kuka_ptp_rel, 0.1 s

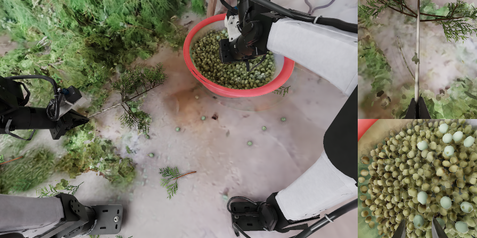R joints 9 108 83 -32 1 0, 473 -173 129, 54 9 -84, 16 -99 0, 29. L joints 29 95 51 -47 38 86, 280 288 63, 30 -53 -79, -84 -54 4, 3. Camera 50 -6 567, 41 -1 -91, -2 -100 0

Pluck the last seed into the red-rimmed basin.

R: PTP_REL {A1 0.03, A2 -0.39, A3 3.09, A4 -3.68, A5 0.03, A6 0.02}
R: GRIP(29.8)
L: PTP_REL {A1 3.35, A2 -0.75, A3 2.92, A4 -5.06, A5 0.05, A6 1.02}
L: GRIP(0.0)
